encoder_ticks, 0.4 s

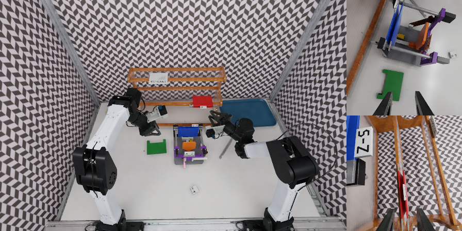R joints 13 109 47 62 -27 -82, 470 -117 175, 77 64 -1, 10 -11 99, 32. L joints -10 106 101 -73 34 60, 367 147 197, 7 -58 -81, -96 -26 10, 33. Camera -104 64 875, 64 1 -77, -1 -100 -2
2199,3287,2587,2749,1743,1119,32,1935,3250,3199,1219,2433,2726,33

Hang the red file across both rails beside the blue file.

2181,3343,2634,2765,1696,1051,32,1935,3250,3198,1219,2433,2726,34
